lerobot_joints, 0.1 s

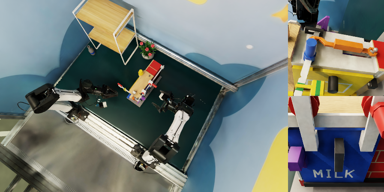R joints -4 112 85 -63 -72 -91, 374 -170 173, 6 94 -34, 100 -6 0, 91. L joints -18 85 12 64 46 84, 254 87 126, 40 -91 -11, -25 1 -97, 24. Camera 183 -180 1007, 18 11 -98, 53 -84 1
{"right_j1.pos": -3.5, "right_j2.pos": 112.1, "right_j3.pos": 84.7, "right_j4.pos": -63.4, "right_j5.pos": -71.6, "right_j6.pos": -91.0, "right_grip.pos": 99, "left_j1.pos": -18.4, "left_j2.pos": 84.7, "left_j3.pos": 12.1, "left_j4.pos": 63.5, "left_j5.pos": 46.3, "left_j6.pos": 84.3, "left_grip.pos": 26}

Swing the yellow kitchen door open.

{"right_j1.pos": -3.6, "right_j2.pos": 112.1, "right_j3.pos": 84.9, "right_j4.pos": -63.5, "right_j5.pos": -71.6, "right_j6.pos": -91.1, "right_grip.pos": 100, "left_j1.pos": -11.5, "left_j2.pos": 98.5, "left_j3.pos": 19.6, "left_j4.pos": 72.7, "left_j5.pos": 68.0, "left_j6.pos": 92.6, "left_grip.pos": 31}
